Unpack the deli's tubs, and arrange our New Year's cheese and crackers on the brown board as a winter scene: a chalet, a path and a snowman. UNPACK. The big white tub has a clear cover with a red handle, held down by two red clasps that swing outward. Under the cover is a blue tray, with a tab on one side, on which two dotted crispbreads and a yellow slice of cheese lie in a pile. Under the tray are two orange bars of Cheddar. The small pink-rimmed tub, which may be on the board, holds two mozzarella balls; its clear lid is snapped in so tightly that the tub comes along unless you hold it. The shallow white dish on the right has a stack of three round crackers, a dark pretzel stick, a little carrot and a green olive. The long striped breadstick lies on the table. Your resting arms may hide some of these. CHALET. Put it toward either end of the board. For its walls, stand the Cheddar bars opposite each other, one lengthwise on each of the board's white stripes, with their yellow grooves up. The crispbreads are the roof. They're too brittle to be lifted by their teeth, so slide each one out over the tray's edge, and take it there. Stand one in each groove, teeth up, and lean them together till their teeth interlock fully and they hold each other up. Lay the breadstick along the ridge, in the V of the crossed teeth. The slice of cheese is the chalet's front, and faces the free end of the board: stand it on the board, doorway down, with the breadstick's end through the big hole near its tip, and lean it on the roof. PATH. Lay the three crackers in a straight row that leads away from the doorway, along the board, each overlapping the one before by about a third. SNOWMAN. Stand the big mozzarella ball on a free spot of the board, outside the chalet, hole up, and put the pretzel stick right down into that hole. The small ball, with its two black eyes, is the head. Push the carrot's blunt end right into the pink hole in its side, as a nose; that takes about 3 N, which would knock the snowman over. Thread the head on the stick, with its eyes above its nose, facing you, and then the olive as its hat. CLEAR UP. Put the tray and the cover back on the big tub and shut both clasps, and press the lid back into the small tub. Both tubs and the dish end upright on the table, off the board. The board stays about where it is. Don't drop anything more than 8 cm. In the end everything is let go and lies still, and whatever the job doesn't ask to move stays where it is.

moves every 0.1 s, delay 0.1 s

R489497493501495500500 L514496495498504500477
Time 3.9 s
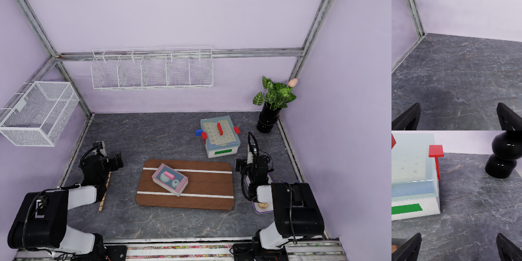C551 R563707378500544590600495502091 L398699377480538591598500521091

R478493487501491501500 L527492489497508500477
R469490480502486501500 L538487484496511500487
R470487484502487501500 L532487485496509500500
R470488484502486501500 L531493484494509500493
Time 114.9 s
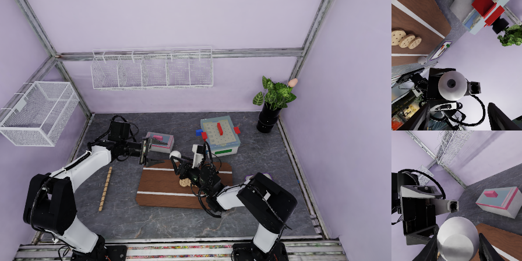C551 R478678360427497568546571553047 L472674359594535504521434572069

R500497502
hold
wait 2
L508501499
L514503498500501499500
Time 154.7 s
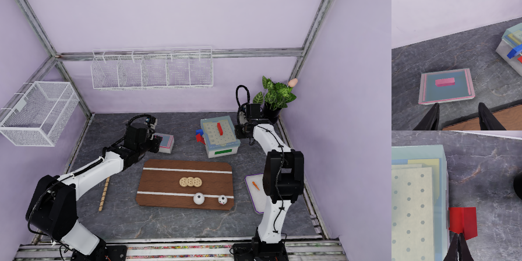C551 R556695407490583555598500517005 L455683389519558579596505473046

R456444503507496504512
R442449506506496505517
R445457508507496506510
R452473507504498506510
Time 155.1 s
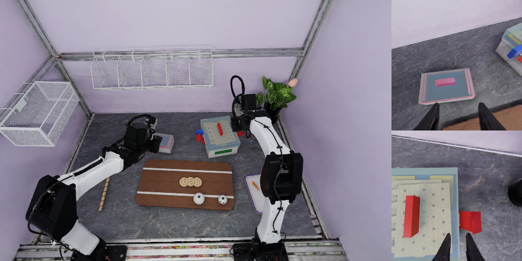C551 R548684407491582556598498519019 L455683389519558579596505473046

R461484506502499505510
R462484509503499505515
R459479510504499506510
R458486509506498507506
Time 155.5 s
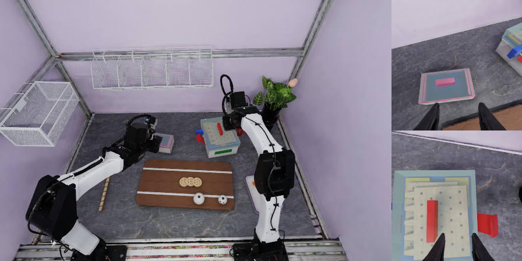C551 R541685408492585552598497519035 L455683389519558579596505473046

R462495509507498507500
R471497508507498507500
R476500509507498507500
R478499511508498507500
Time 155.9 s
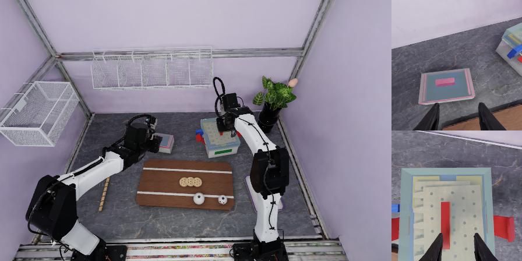C551 R536689407493586550598497519038 L455683389519558579596505473046

R478492511509498507500
R478498508508497507500
R479502504506497506500
R479505502504497506500
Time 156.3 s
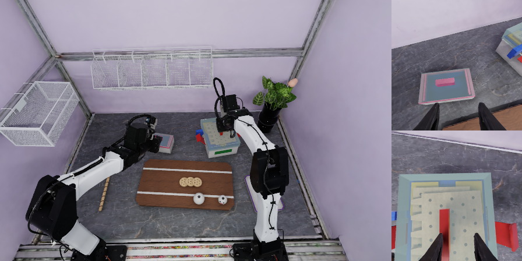C551 R535690410492584554598498518038 L455683389519558579596505473046

R479506500502497505500
R480509499501496505494
R480512497500496505494
R480515496499496505500
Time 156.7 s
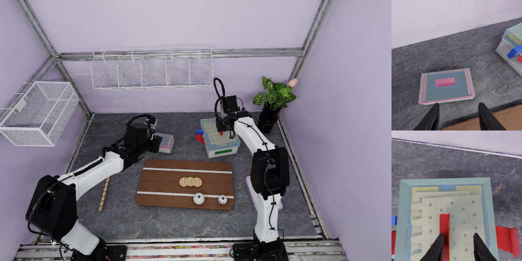C551 R535690412491581558598498517035 L455683389519558579596505473046

R481518495498496504500
R482519494497496504500
R482519492496496504500
R482519491495496503500
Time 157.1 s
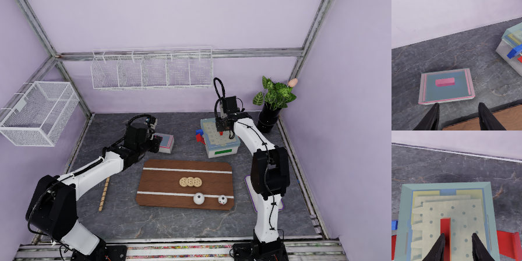C551 R534690413491579560598498517033 L455683389519558579596505473046

R483519490495496503500
R482519490495496503500
R482519489495496503500
R483519489494496503500
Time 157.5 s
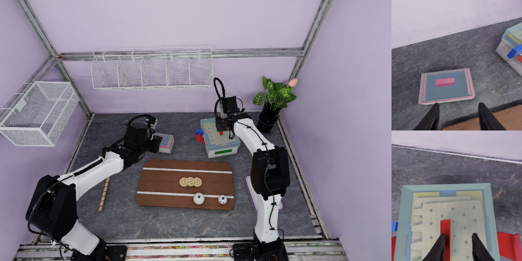C551 R534690413491579561598498517033 L455683389519558579596505473046

R483519489494496503500
R483519489494496503500
R486513491495497503500
R489507493496497502500
R492501495497498501507
R495495497499499501507
R491493495498498502505
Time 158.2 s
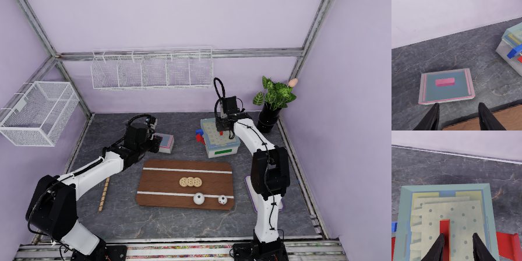C551 R535690413492579561599498517037 L455683389519558579596505473046

R488490495498496503500
R485490494498496504500
R481490494498495505500
R478490494498494505500
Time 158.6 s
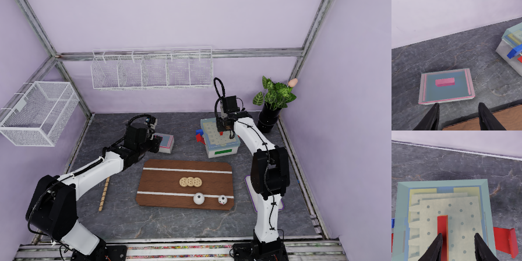C551 R535690412493581558599497516039 L455683389519558579596505473046

R476490494498494506500
R476490496500494506500
R478490497501494506500
R478490498501494506500
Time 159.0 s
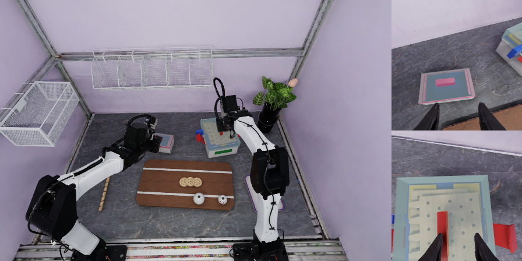C551 R536690411494583556599497516039 L455683389519558579596505473046

R478490498501495506500
R479490498501495506500
R479490499502495506500
R479490500502495506500
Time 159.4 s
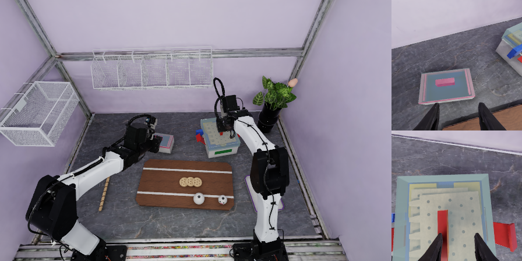C551 R535690410493583555599497517039 L455683389519558579596505473046

R482490501503495505500
R487490503503497504500
R496489506504500503500
R502489507504501502500
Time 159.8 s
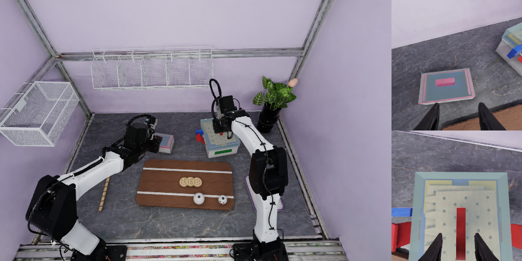C551 R530690408487584553598501522039 L455683389519558579596505473046

R503491506504502501500
R503493506503502500500
R503494505503501500500
R503495504
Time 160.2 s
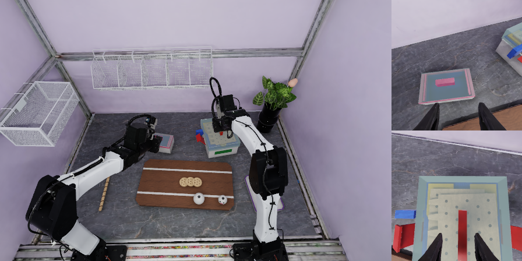C551 R529688409486583554597502522039 L455683389519558579596505473046

R502498502
R502499500
R502499500
R502500499
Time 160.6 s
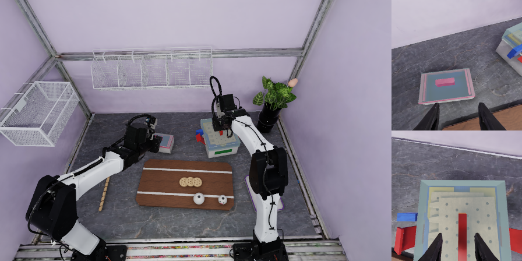C551 R529687410485582556597502522039 L455683389519558579596505473046

R502500499
R502500499
R501500499
R501500499
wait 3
R503506499500501500496
R504511500
R504514500
R503510500
